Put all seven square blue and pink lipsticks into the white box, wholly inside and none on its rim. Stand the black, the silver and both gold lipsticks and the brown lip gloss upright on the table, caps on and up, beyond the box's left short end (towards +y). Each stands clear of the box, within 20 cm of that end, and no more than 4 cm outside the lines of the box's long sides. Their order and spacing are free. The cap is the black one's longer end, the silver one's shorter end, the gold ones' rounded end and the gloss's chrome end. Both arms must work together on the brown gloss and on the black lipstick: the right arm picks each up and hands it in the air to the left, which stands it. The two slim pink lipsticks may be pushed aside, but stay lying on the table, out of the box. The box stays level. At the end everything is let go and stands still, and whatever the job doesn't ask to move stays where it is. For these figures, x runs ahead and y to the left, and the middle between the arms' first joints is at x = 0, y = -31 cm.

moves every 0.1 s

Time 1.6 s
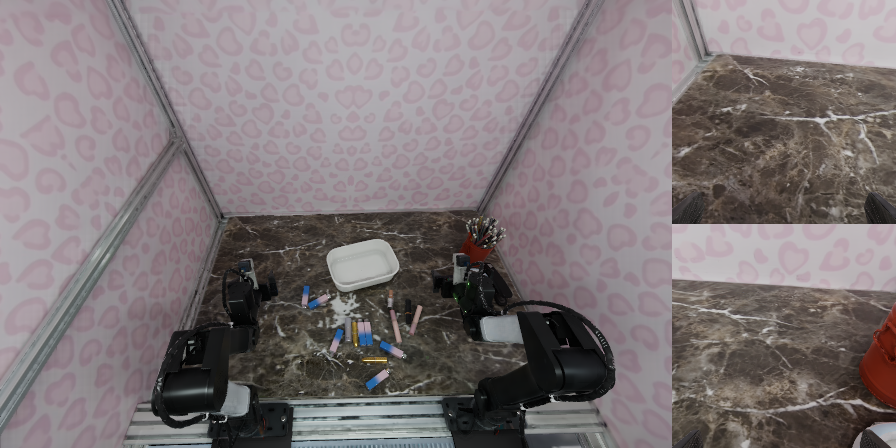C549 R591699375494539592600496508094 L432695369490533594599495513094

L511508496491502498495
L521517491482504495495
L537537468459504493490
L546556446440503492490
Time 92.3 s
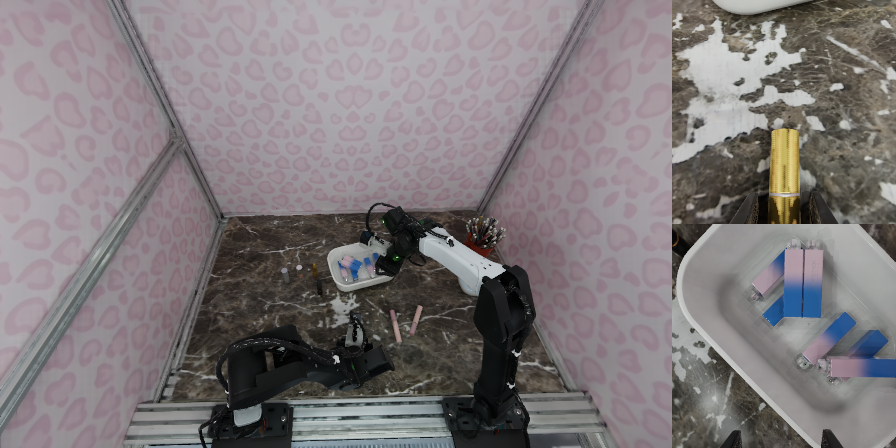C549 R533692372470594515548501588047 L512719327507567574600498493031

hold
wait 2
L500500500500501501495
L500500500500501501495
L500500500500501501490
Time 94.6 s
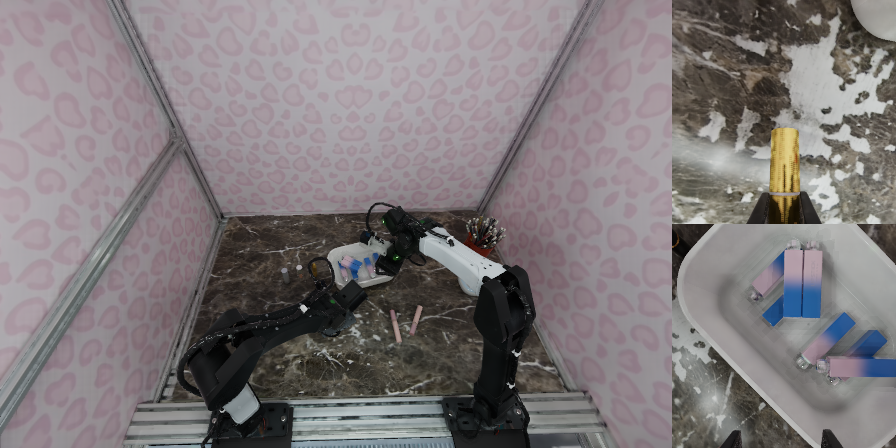C549 R533691372470594515548501588047 L497708336507596527588481544017

L482488507462464472500
L484488510464464471500
L485489512465464470500
L484490513466464469500
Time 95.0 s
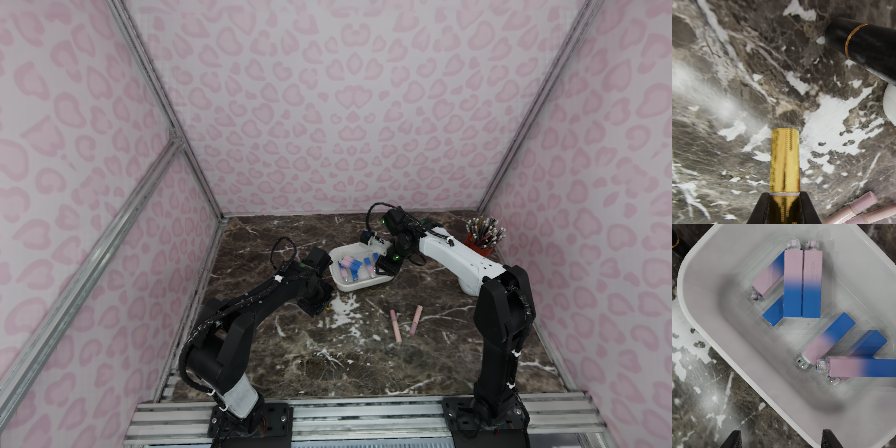C549 R533691372470594515548501588047 L487704344529595505556479580017

L484488516468463467500
L479491520473465469500
L474494524478466472500
L476506519481471476500
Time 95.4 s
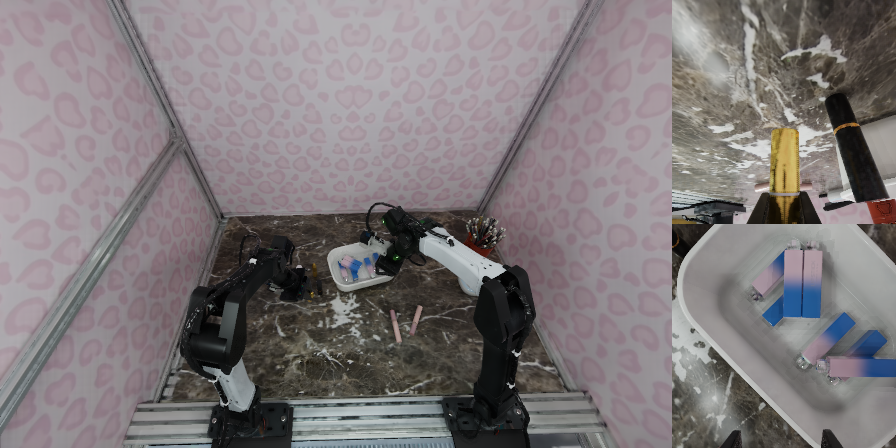C549 R533691372470594515548501588047 L475703353554584501517489598017

L481516514483475479500
L494523506488484484500
L502526500492491489500
L507517498495496493500
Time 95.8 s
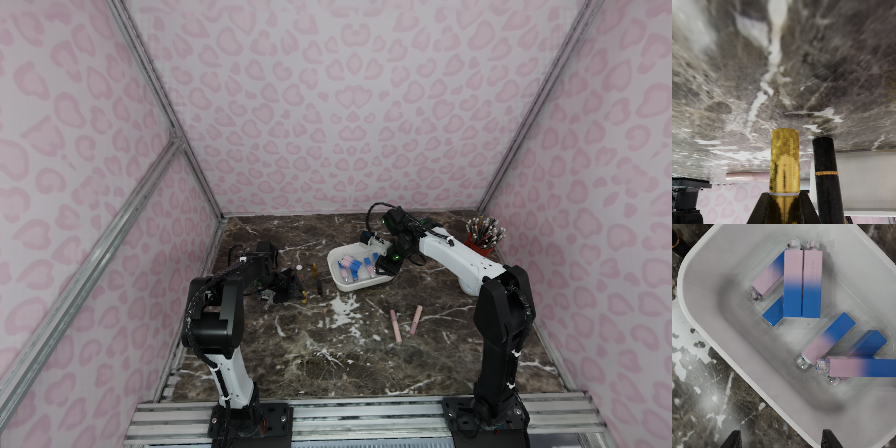C549 R533691372470594515548501588047 L471710356563578502499498600017

L507508500497497494500
L506503499498498495500
L505503497497498496500
L505503495497499496500
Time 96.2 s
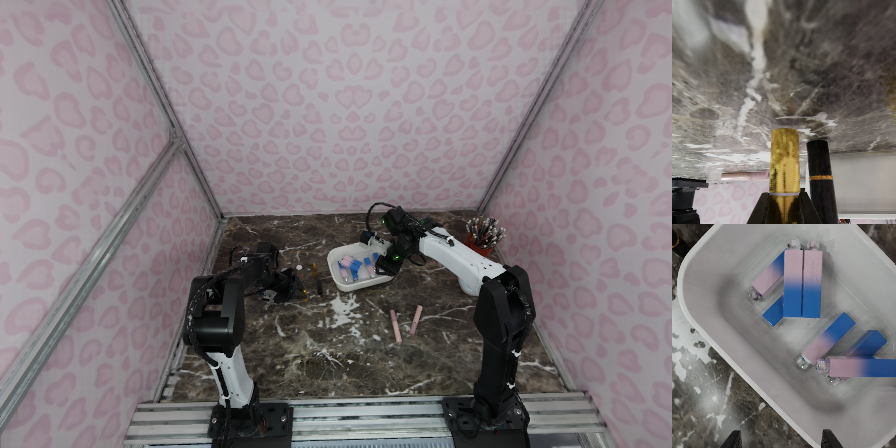C549 R533691372470594515548501588047 L471710357564577503499497600017

L505504494496499496500
L504503495496499497500
L503503497497499498500
L501501498
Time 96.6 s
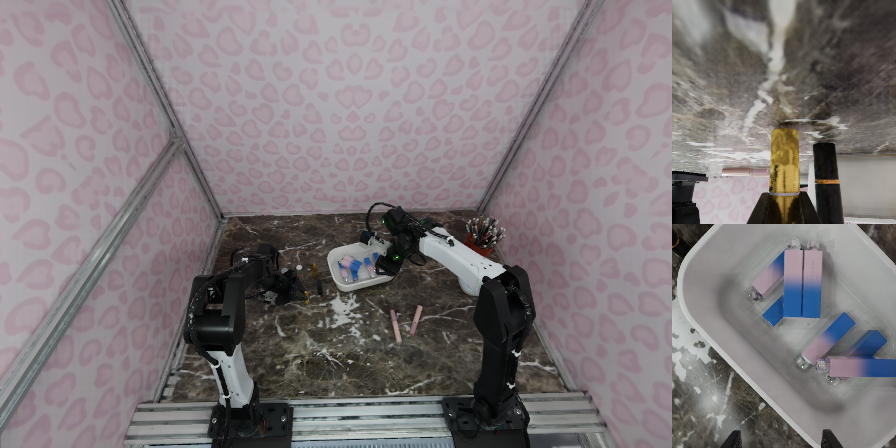C549 R533691372470594515548501588047 L472711356566575502497500600017

hold
hold
hold
hold
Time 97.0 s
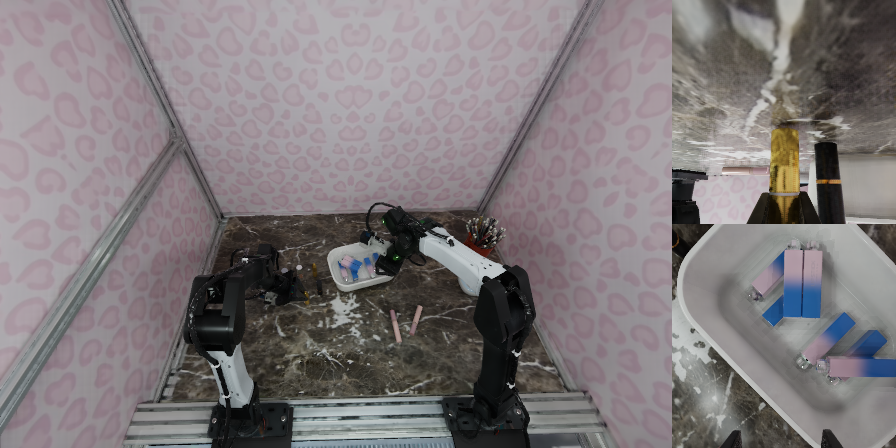C549 R533691372470594515548501588047 L472711356567575502497500600017

L500500500500500500522
L500500500500500500522
L500500500500500500514
hold
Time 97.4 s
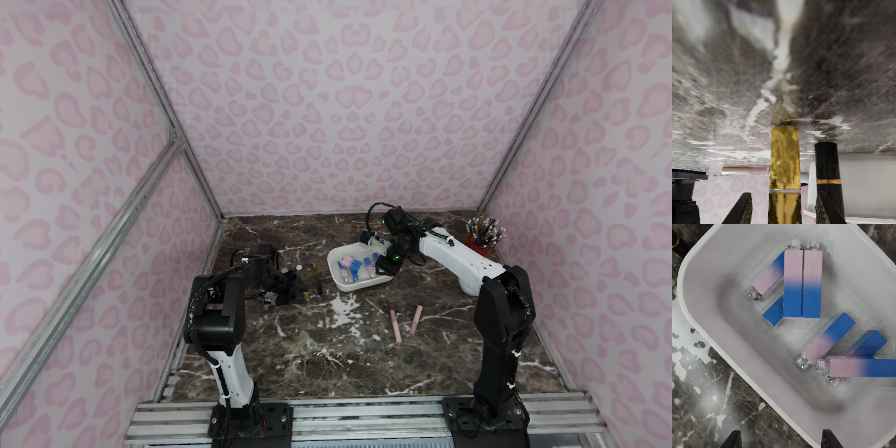C549 R533691372470594515548501588047 L472711356567574502497500600038

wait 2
L494492498499501501500
L489484496
L479467492497502500500
L472451491498502500500
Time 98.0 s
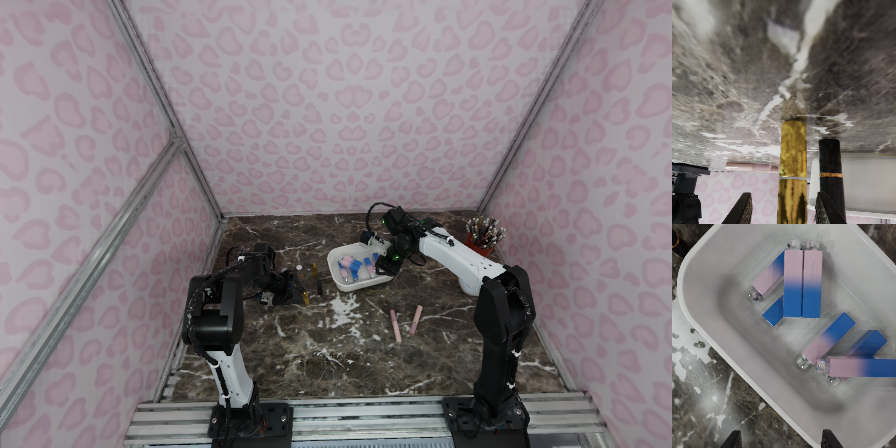C549 R533691372470594515548501588047 L469708355567574499496504600038

L470439497502502500500
L472435500505501501500
L479446498503502501500
L484458493
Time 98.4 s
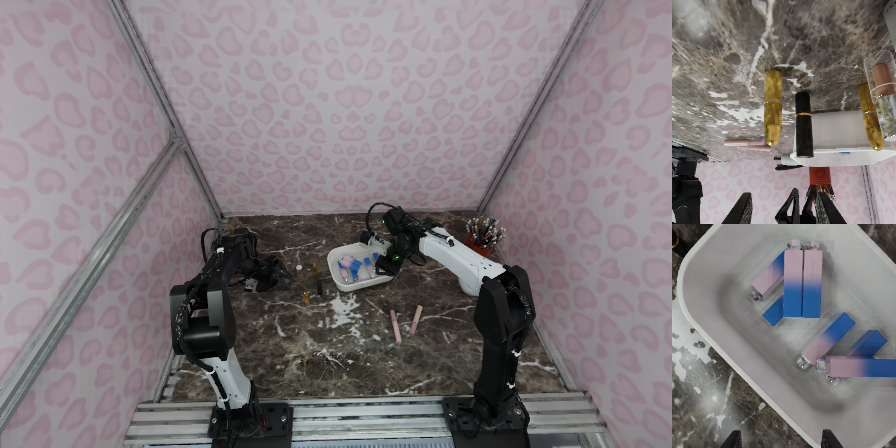C549 R533691372470594515548501588047 L460691358567575504495499600038

L491474489499503500500
L495484489
L497489492
L498490495
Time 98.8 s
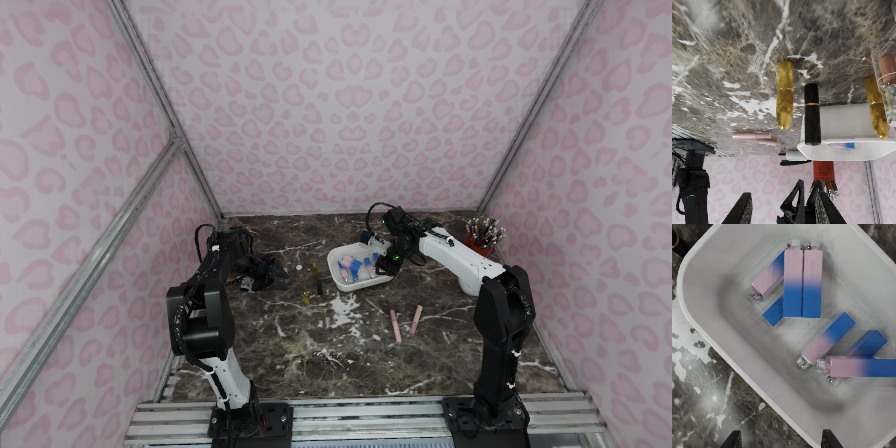C549 R533691372470594515548501588047 L459688356567574501496503600038

L497490498
L498491499
L498493500
L499496500
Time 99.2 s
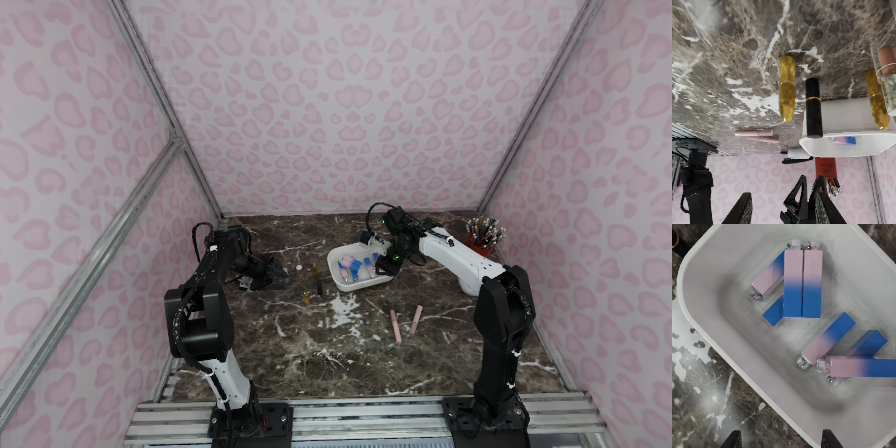C549 R533691372470594515548501588047 L459686355567574501497501600038

hold
hold
hold
hold
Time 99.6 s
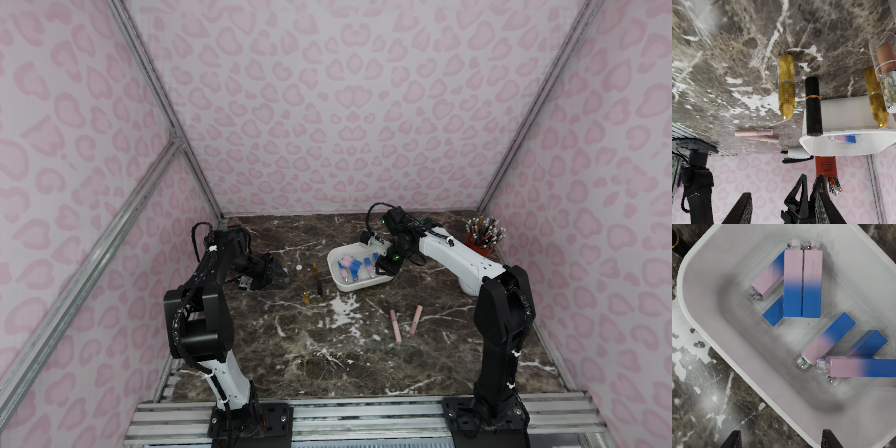C549 R533691372470594515548501588047 L459686355567574501498500600038

hold
hold
hold
hold
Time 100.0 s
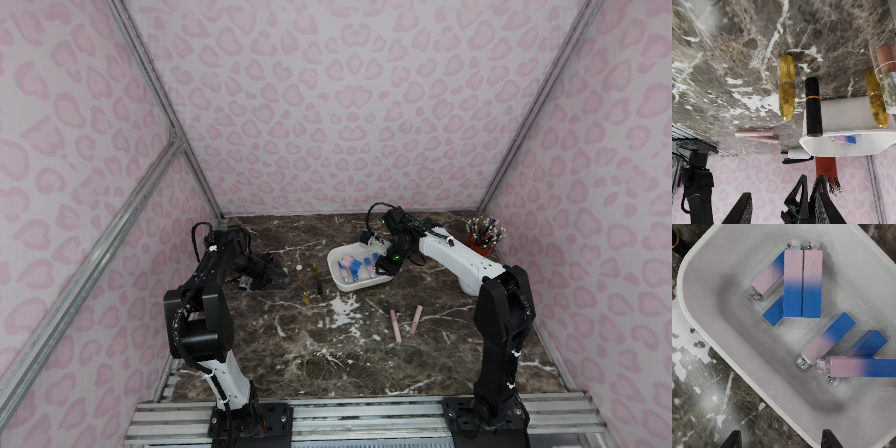C549 R533691372470594515548501588047 L458686355567574501498500600038

hold
hold
hold
hold
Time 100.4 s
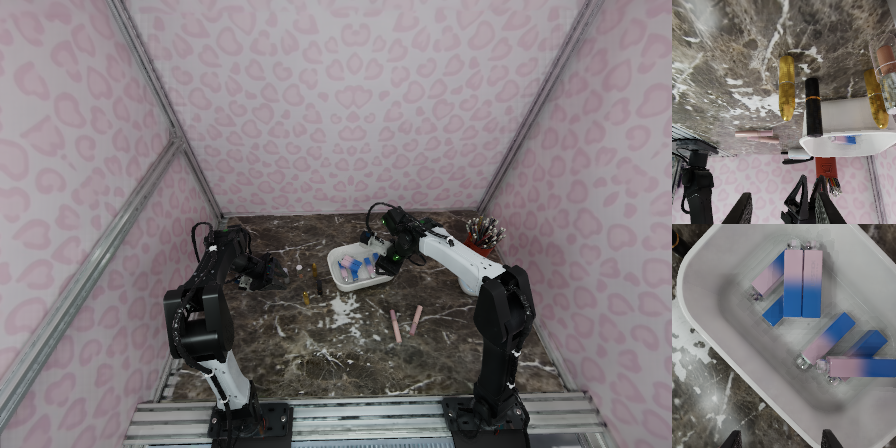C549 R533691372470594515548501588047 L458686355567575501498500600038

done
